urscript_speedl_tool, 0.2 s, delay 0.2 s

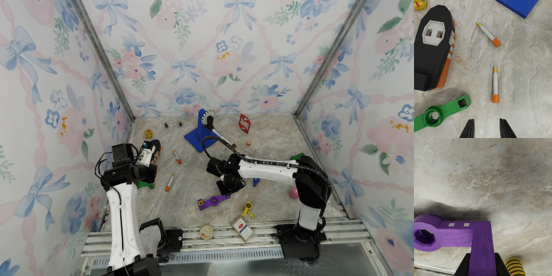R 105 790 303, 2 100 -1, 92 -1 38, 20. L -227 646 341, 12 83 55, 98 -1 -19, 24. Camera 859, 1 78 62, 100 -1 0

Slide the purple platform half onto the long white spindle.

speedl(in_tool([0.027, 0.123, -0.109, 0.44, 0.51, 0.01]), a=5) # right
rq_move(255) # right
speedl(in_tool([0.000, 0.000, 0.000, 0.00, 0.00, 0.00]), a=5) # left
rq_move(190) # left
